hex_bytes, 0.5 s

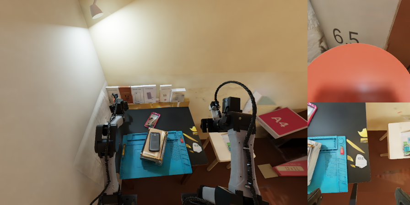R 291 576 371, -2 88 48, 100 0 3, 93. L -293 759 703, -34 37 86, 93 1 36, 92. Camera 899, -1 73 69, 100 1 0

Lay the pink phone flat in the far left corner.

80080080080080080000084D8056C57FD7F580600C
